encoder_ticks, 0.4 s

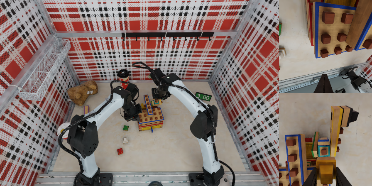R joints 31 127 128 -72 9 22, 439 -64 184, 35 4 -93, 14 -99 1, 31. L joints -30 104 90 -67 24 -44, 290 61 162, -8 -42 -90, 23 -89 40, 0. Camera -122 57 899, 64 0 -77, -1 -100 -1
2404,3491,3507,1224,2147,2299,31,1712,3233,3076,1282,2316,1549,0

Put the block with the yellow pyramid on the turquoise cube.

2403,3488,3437,1295,2136,2283,17,1632,3079,2870,1370,2083,1524,0
